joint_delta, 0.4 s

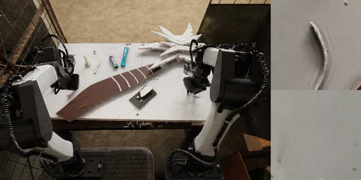R joints -8 108 69 -51 0 -21, 324 -267 13, -1 0 -100, 21 -98 -1, 28. L joints 13 87 52 -30 5 16, 338 284 61, 44 1 -90, -6 -100 -4, 26. Camera -117 -8 705, 55 1 -84, 0 -100 -1

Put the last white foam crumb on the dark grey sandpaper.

R503530521498501508493 L500500500500500500499
